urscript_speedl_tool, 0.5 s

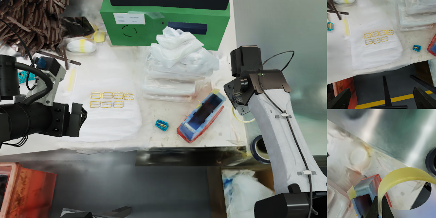R 247 585 284, 28 91 30, 45 16 -88, 7. L -230 433 176, 9 88 47, 98 -1 -17, 91. Camera 743, 0 92 39, 100 0 0

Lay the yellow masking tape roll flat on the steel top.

speedl(in_tool([0.102, 0.090, 0.051, -0.04, -0.15, -0.09]), a=5) # right
rq_move(255) # right
speedl(in_tool([0.000, 0.000, 0.000, 0.00, 0.00, 0.00]), a=5) # left
rq_move(0) # left
